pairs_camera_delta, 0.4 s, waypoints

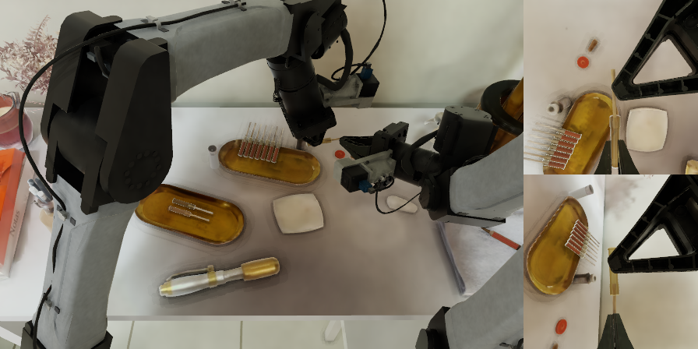R 148 -58 632, -72 -36 59, -1 -85 -53, 2. L 91 -61 623, 31 53 78, 24 75 -61, 8. Camera 573, 0 -62 -78

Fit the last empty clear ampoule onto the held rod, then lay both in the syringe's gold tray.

R: position x=-11 y=+3 z=-1 rotation rx=-0.2 ry=-0.9 rz=-1.2 grip=-2 | L: position x=-1 y=+0 z=-2 rotation rx=+0.2 ry=-0.1 rz=+0.0 grip=-5
